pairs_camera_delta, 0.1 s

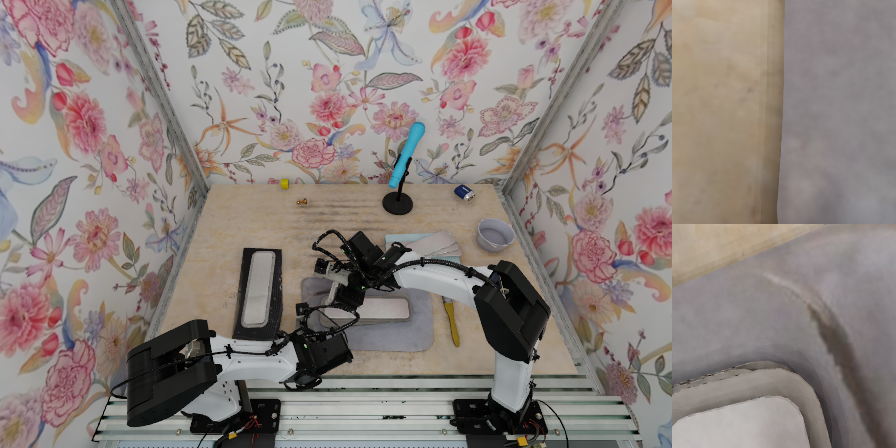R 6 187 864, -51 45 73, 24 -74 63, 64. L -79 305 844, -10 1 100, 99 -12 10, 39. Camera 863, -1 -64 -77

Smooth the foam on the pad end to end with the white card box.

R: position x=+4 y=+11 z=+16 rotation rx=+3.4 ry=-0.4 rz=+3.1 grip=-11 | L: position x=-4 y=+3 z=+7 rotation rx=+2.1 ry=-1.4 rz=-0.2 grip=-1
